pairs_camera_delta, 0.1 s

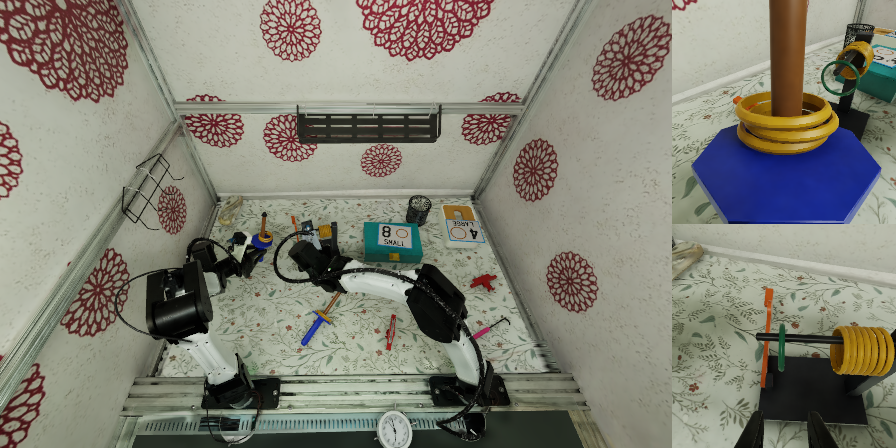R -83 74 891, -23 -32 92, 96 -21 16, 26. L -251 88 925, 68 -38 63, 71 54 -44, 19. Camera 885, 0 -64 -77

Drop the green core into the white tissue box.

R: position x=-6 y=-5 z=+1 rotation rx=+1.9 ry=+0.2 rz=+2.4 grip=-1 | L: position x=+0 y=+0 z=+0 rotation rx=-0.1 ry=+0.1 rz=+0.0 grip=-19
